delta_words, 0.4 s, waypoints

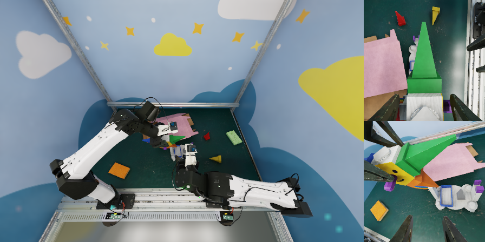R 3 551 214, -39 45 80, 91 34 25, 36. L -70 515 296, 54 84 11, 13 6 -99, 66. Camera 800, 1 78 63, 100 -2 0

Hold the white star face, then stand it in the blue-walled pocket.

R left 46 up 40 near 16 tipaway 3 cw 8 tipleft 8 open 1 L close 1
